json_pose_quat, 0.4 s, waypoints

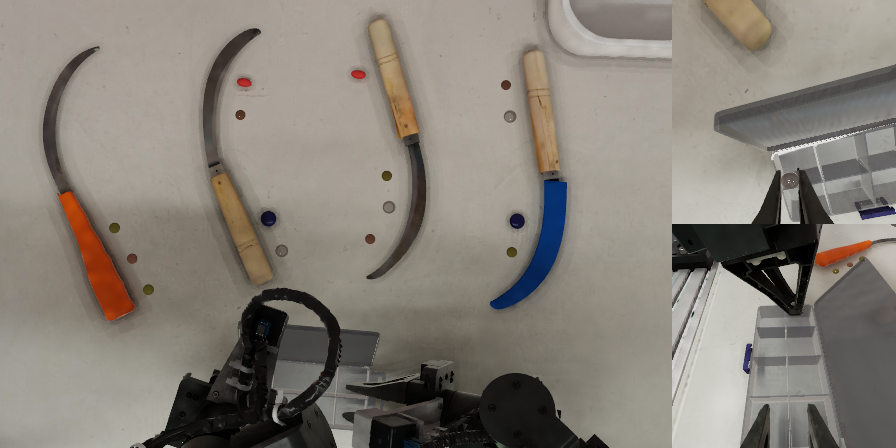R 142 -45 33, 9 88 -46, 100 -9 3, 25. L 162 66 37, 28 -8 -96, -33 -94 -1, 12. Camera 277 0 676, 7 -3 -100, 0 -100 4
{"right": {"position": [0.142, -0.045, 0.033], "rotation": [0.340, -0.626, -0.584, -0.390], "gripper": 0.025}, "left": {"position": [0.162, 0.066, 0.037], "rotation": [0.018, 0.975, -0.167, 0.146], "gripper": 0.012}}

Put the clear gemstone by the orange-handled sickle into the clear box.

{"right": {"gripper": 0.024}, "left": {"position": [0.164, 0.064, 0.038], "rotation": [0.019, 0.974, -0.169, 0.150], "gripper": 0.005}}
